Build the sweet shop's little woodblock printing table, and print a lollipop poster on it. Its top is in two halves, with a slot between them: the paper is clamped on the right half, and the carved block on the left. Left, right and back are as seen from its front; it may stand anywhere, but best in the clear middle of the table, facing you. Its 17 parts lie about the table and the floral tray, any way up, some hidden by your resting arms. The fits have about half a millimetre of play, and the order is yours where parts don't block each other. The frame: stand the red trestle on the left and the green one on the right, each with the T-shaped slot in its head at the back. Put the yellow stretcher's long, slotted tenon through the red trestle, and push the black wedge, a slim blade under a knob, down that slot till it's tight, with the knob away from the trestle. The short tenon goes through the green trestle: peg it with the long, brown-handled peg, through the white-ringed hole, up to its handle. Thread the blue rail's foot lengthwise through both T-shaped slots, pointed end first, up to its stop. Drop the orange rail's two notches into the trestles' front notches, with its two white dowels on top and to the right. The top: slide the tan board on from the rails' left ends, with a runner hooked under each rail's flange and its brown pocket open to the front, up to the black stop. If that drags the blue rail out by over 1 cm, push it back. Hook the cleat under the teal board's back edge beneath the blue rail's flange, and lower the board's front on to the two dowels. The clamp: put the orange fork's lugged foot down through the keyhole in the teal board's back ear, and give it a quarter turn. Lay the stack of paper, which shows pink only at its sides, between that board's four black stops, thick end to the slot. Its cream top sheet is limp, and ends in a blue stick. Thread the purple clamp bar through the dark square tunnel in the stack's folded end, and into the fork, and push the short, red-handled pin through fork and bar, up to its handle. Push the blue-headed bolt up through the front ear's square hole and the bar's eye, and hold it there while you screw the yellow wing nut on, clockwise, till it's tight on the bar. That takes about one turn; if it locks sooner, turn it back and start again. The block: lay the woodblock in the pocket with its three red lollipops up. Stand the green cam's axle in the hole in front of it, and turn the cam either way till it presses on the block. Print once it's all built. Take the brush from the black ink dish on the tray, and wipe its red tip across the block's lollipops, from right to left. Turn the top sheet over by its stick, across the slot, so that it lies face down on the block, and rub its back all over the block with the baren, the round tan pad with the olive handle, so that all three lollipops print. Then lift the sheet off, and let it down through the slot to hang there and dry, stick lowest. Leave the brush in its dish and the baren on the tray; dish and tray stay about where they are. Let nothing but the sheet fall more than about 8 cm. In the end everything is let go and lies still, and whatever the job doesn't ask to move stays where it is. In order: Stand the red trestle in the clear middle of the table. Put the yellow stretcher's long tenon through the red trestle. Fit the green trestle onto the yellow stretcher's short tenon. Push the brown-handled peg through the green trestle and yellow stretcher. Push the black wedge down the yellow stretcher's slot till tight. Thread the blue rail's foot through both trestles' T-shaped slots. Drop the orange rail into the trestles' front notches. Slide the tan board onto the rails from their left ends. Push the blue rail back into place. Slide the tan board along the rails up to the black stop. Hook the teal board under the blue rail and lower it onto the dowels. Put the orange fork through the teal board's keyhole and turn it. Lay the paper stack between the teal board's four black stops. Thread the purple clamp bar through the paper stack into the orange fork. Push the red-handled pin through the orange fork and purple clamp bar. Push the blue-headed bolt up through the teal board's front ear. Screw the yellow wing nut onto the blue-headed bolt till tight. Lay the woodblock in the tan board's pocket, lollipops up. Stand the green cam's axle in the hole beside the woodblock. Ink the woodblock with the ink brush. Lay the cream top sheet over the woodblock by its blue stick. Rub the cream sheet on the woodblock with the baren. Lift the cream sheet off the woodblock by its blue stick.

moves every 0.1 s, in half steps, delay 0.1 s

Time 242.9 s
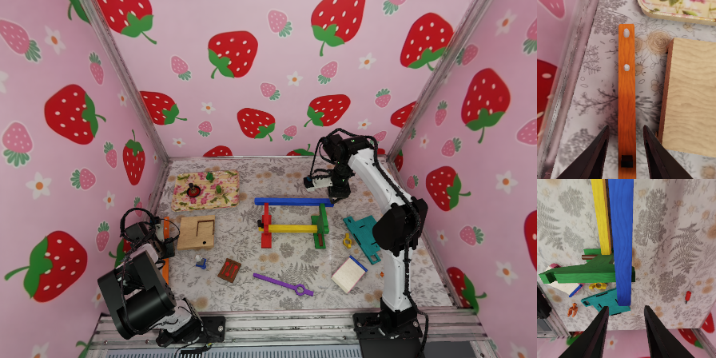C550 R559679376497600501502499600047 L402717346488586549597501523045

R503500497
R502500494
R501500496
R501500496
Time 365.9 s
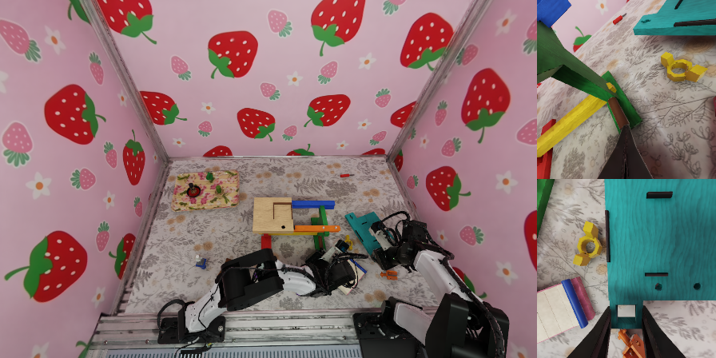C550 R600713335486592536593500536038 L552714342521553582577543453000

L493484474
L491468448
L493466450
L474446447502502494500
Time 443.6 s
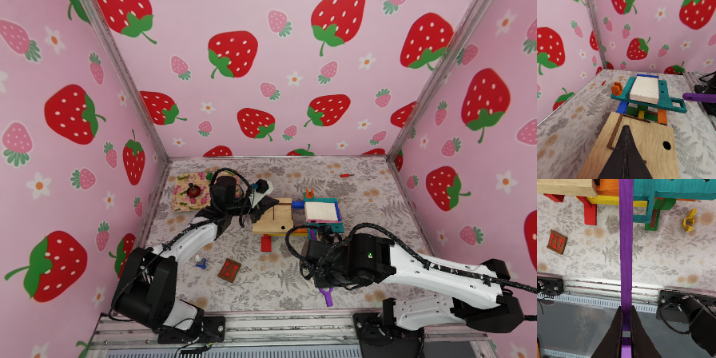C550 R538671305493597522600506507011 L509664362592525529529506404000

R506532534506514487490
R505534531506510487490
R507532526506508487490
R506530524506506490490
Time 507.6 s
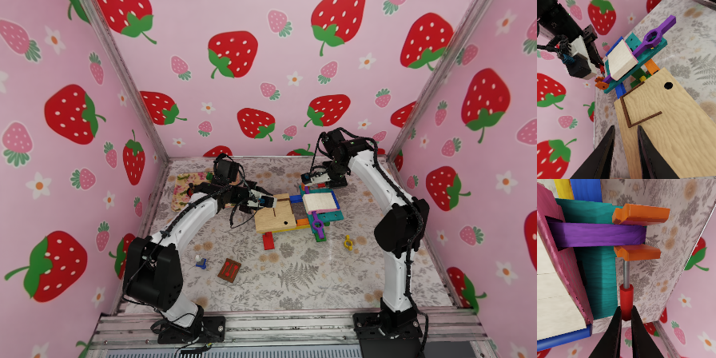C550 R557678390495597525484475595014 L503668366581554523482560422030

R496500502
R496500502
hold
hold
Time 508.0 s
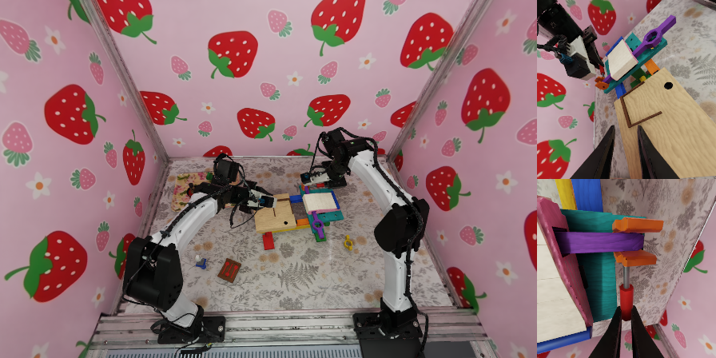C550 R556678391493597525484474595014 L503668366581554523482560422030

R503500503
R504502501
R503500503
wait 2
R502500501
hold
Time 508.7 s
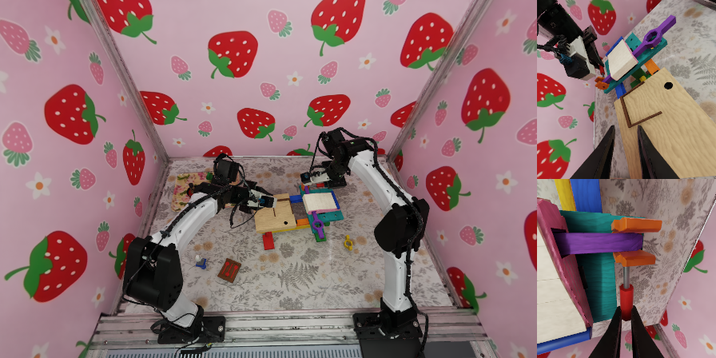C550 R556678391493597525485474595014 L503668366581554523482560422030

R502500504498502499490
R502500504
R502500504
R503508500
R503512500
R503512500
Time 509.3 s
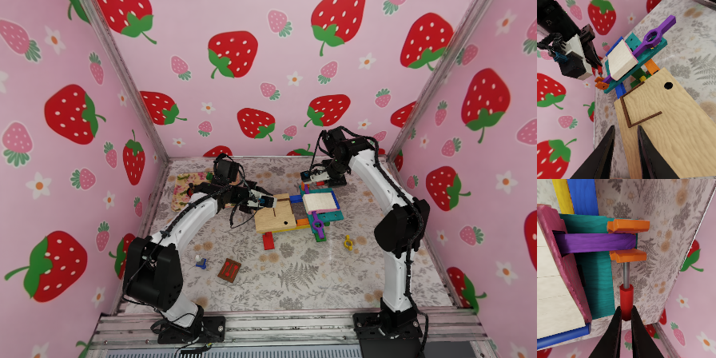C550 R556677391492596526486473595014 L503668366581554523482560422030

R503512500
R503512500
R503514500
R503514500
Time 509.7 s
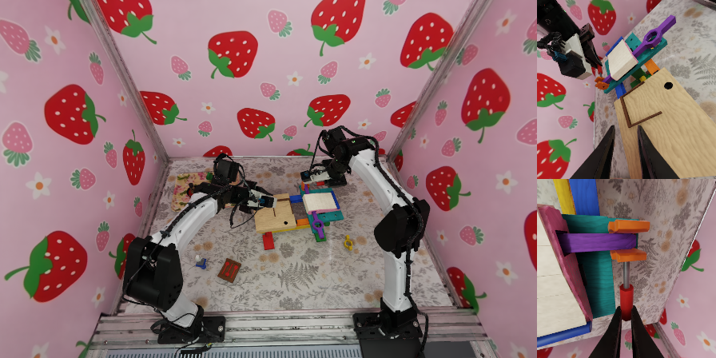C550 R556677391493596526486474595014 L503668366581554523482560422030

R502510501
R502504501
hold
hold
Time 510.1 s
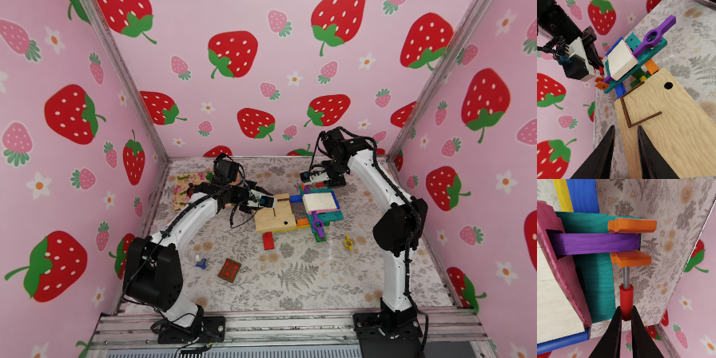C550 R556678391493597524486475596014 L503668366581554523482560422030

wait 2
R500498500
R496500499
R496500499
R494500498
R494500498
R493500496
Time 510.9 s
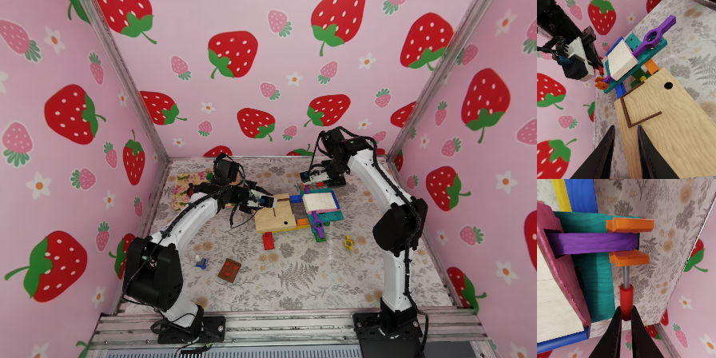C550 R556678391493597525486475596014 L503668366581554523482560422030

R493500496
R491500498
R491500498
R491500498
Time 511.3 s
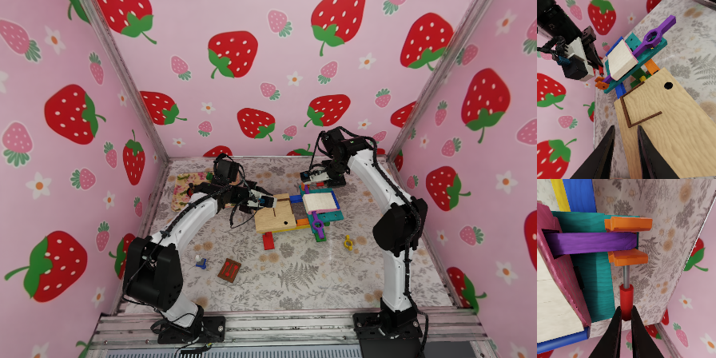C550 R556678391494597525487474596014 L503668366581554523482560422030

R491500495
R491502495
R493502496
R494502498
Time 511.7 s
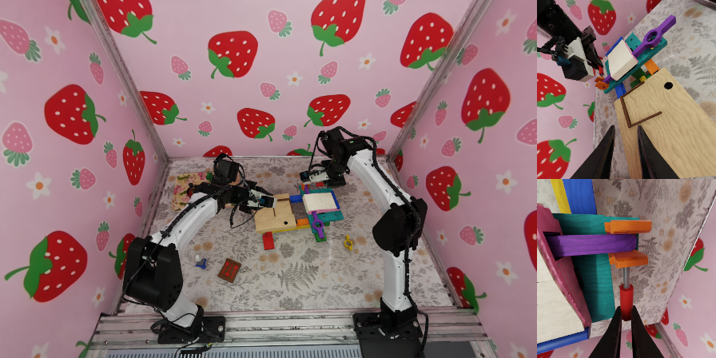C550 R556678391494597525487475596014 L503668366581554523482560422030

R494502498
R496502499
R496502499
R496502499
R496502499
R496500499
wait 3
R496502499
R496502499502498501490
R496502499
R493502499
R493502499502496501490
R491502498
R490502499
R488502498
R488502498
R488502498
R488502498
R490502497
R491502498
R491502498
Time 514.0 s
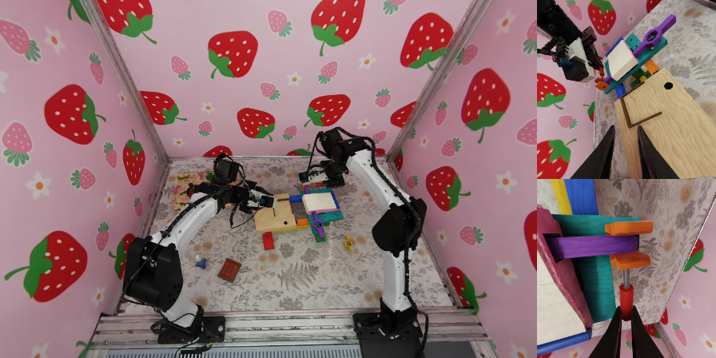C550 R555678391494597525486474596014 L503668366581554523482560422030

R491500498
R491500498
R491500498
R493500496
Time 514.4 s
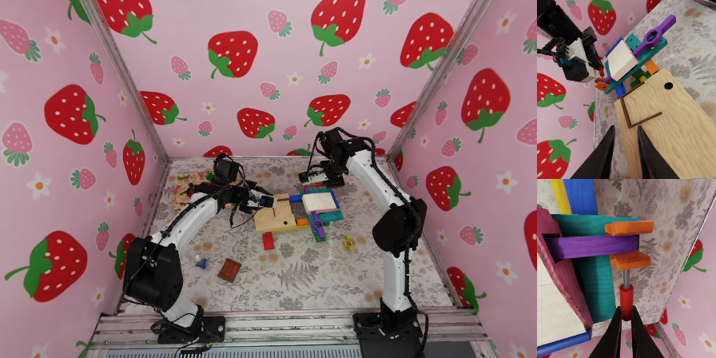C550 R555678391494596526486473595014 L503668366581554523482560422030

R495500496
R497500495
R497500495
R497500495
R497500495
R498500496
R498500496
R498500496
R498500496
hold
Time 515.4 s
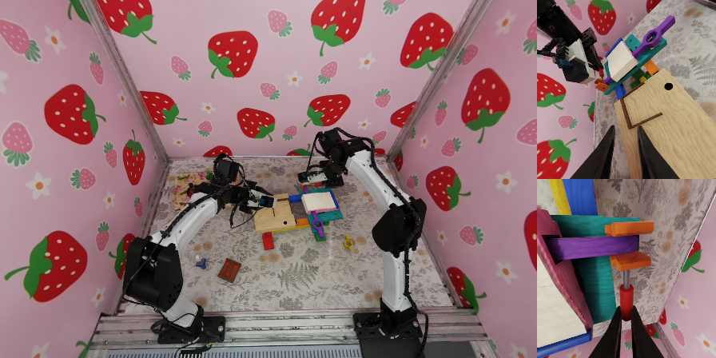C550 R554678391493596526486473595014 L503668366581554523482560422030

hold
R517500504
R530502505500506494490
R530500505500506494490
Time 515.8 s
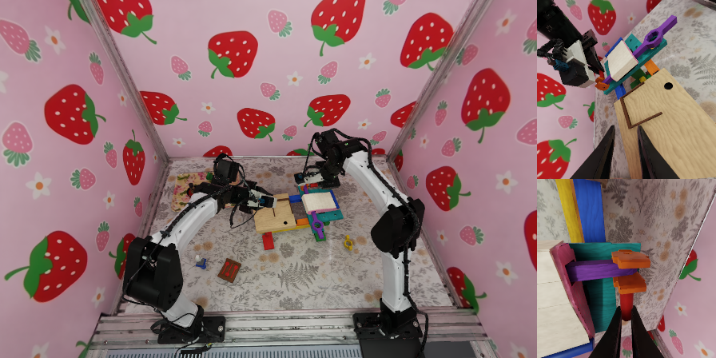C550 R550678390489596526483473595014 L503668366581554523482560422030

R526502503500504494490
R524500502500504494490
R521500502500504494490
R514500502
R509500502
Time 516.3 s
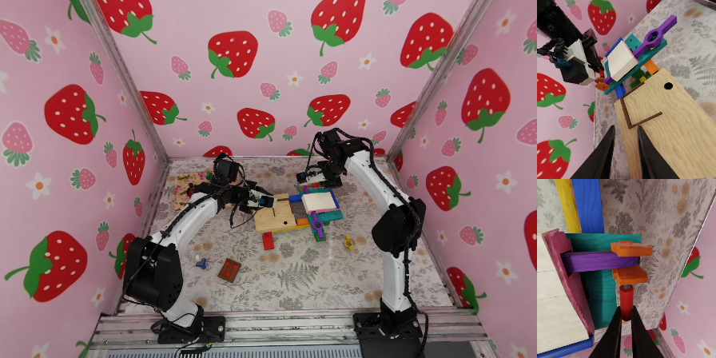C550 R552678391490596525484474595014 L503668366581554523482560422030

R506498500
R504500501
hold
hold
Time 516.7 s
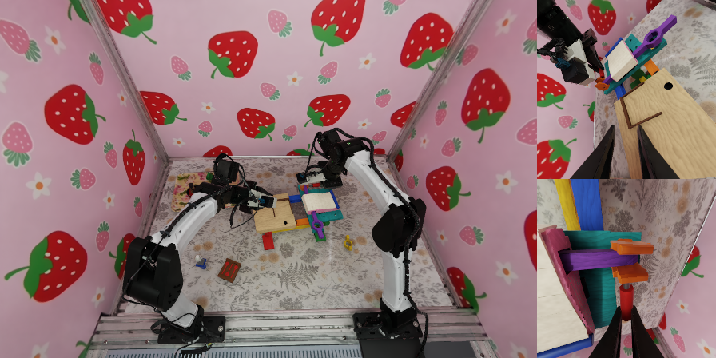C550 R552678391491596525484473595014 L503668366581554523482560422030

hold
R498498499
R496498499500500494490
R494498498500500494490
R493502499500500494490
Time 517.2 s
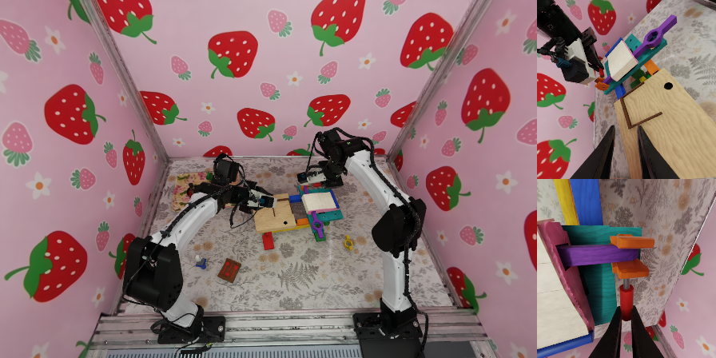C550 R554678391495597526484474595014 L503668366581554523482560422030

R483504501
R477504502
R475504502
R472506500
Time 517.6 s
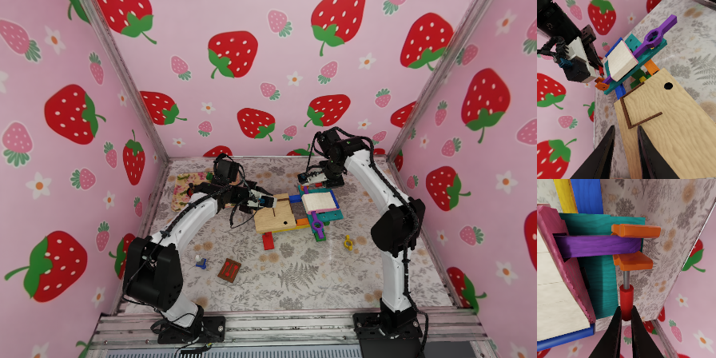C550 R555677391498597526484474595014 L503668366581554523482560422030

R469506500499498507490
R467506499499498507490
R466506500499498507490
R464506499499498507490
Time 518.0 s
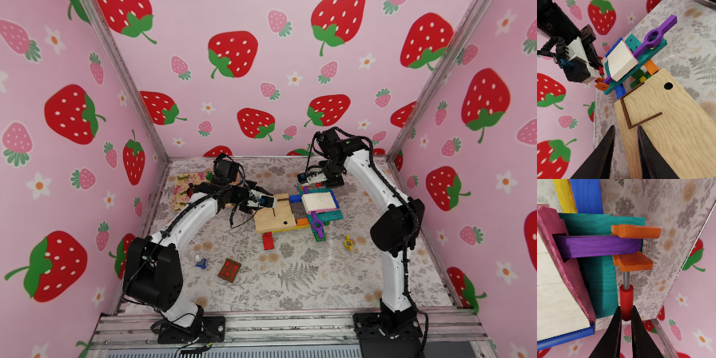C550 R555677391499597526484474595014 L503668366581554523482560422030

R464508499499496507490
R466508500498496509490
R467508499498496509490
R467508499498496509490
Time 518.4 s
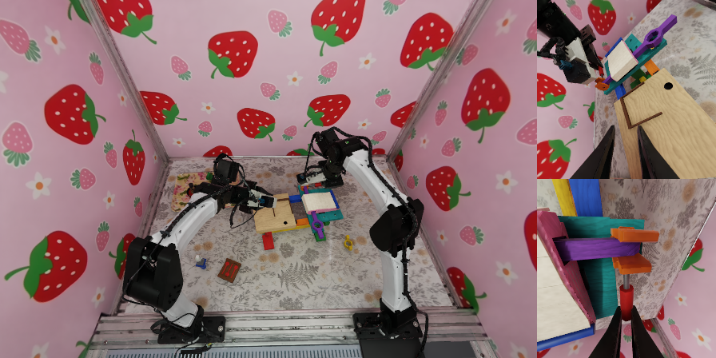C550 R554677391499596526484474595014 L503668366581554523482560422030

R467508499498496509490
R469508500498496509490
R473508498496498507490
R484506497498498506490
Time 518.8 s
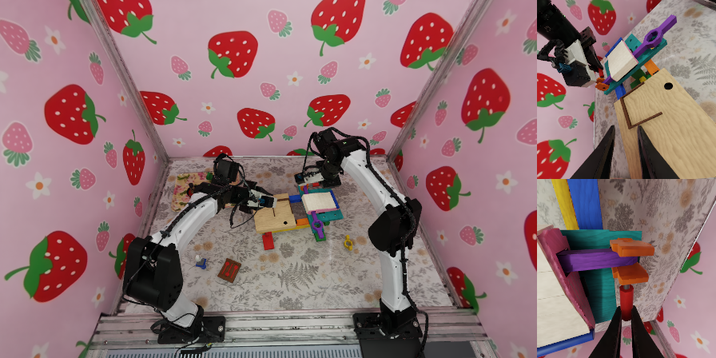C550 R551677391497596526483474595014 L503668366581554523482560422030

R493504499
hold
R507502501
R507502501
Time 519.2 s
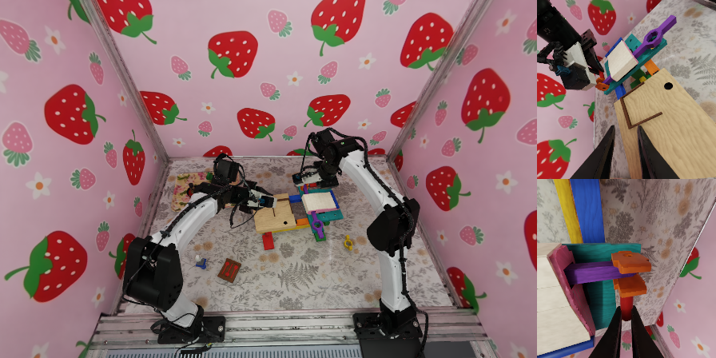C550 R549678391495597526483474595014 L503668366581554523482560422030

R507502501
R506502500
R506502500
R506502500
R506500500
R506500500
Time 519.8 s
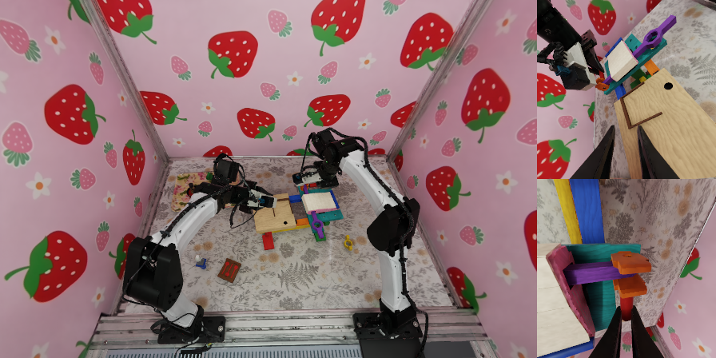C550 R549678391494597525483474595014 L503668366581554523482560422030

R506500500
R504500498
R501500498
R498500499
R497500497
R494500498
R494500498
R491500498
R490500497
R490500497
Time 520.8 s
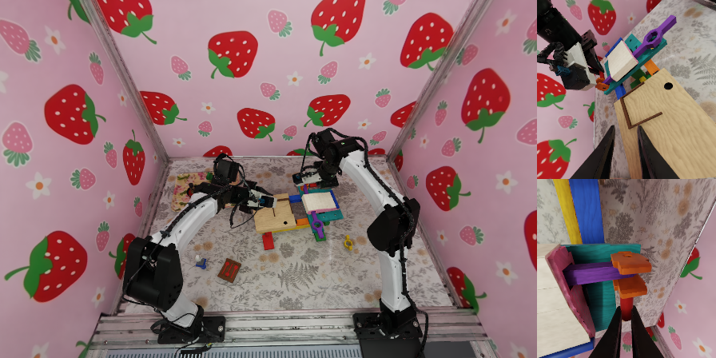C550 R549678391494597525483474595014 L503668366581554523482560422030

R490500497
R488500498
R490500497
R491500498
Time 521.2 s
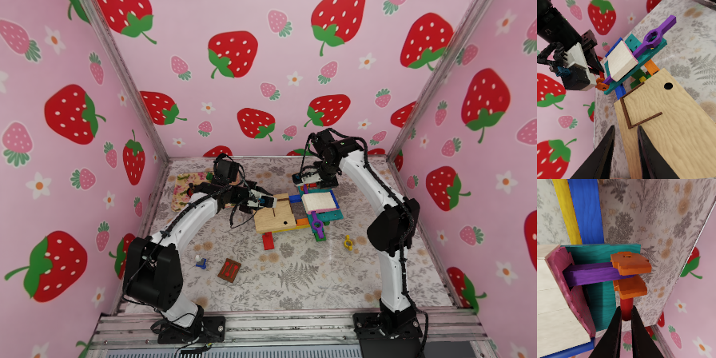C550 R549678390495596526484474595014 L503668366581554523482560422030

R491500498
R491500498
R493502499
R493502499
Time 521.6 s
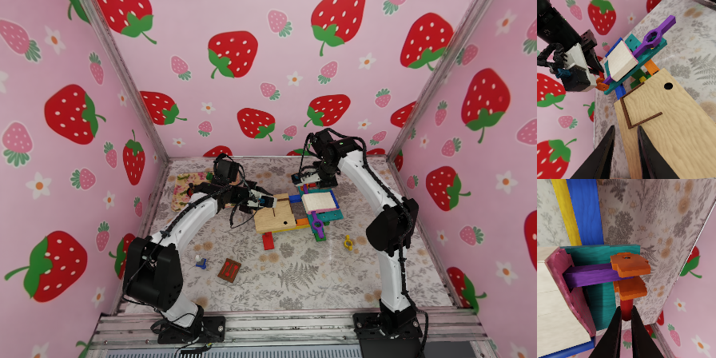C550 R549678390496596526484474595014 L503668366581554523482560422030

R494502498
R494502498
R494502498
R496502499
hold
